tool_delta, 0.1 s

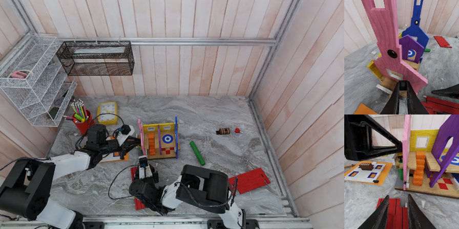R -130 809 368, -28 28 92, 96 7 27, 35. L -159 747 454, 84 36 42, 44 0 -90, 16. Camera 877, 0 77 64, 100 0 0

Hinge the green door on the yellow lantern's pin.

R500500500500500500499 L497501501500500499498
